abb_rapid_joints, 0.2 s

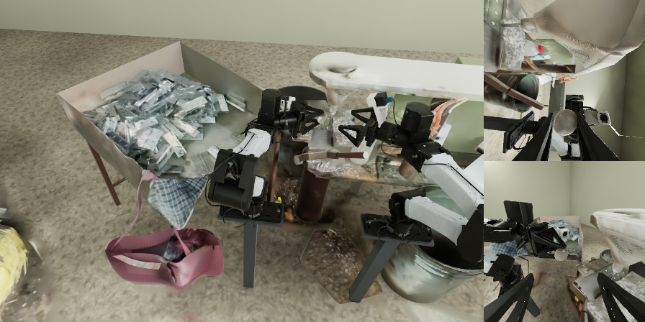R joints 21 32 26 -2 -41 -4, 188 -38 269, 46 88 -11, 89 -46 -4, 94. L joints -11 43 23 11 55 -84, 221 50 248, 41 -91 -10, 6 -8 100, 34. Camera -635 168 909, 68 10 -72, 15 -99 0
T_ROB_R: MoveAbsJ [21.4,31.8,25.8,-2.5,-41.0,-3.8], vmax, fine, tool0;
T_ROB_R: g_MoveTo 93.7;
T_ROB_L: MoveAbsJ [-10.6,43.4,22.8,11.3,54.7,-83.9], vmax, fine, tool0;
T_ROB_L: g_MoveTo 34.1;

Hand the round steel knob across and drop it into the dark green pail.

T_ROB_R: MoveAbsJ [24.1,34.1,24.6,7.4,-39.1,-1.1], vmax, fine, tool0;
T_ROB_R: g_MoveTo 94.0;
T_ROB_L: MoveAbsJ [-11.6,41.1,23.3,15.5,52.4,-88.4], vmax, fine, tool0;
T_ROB_L: g_MoveTo 0.0;
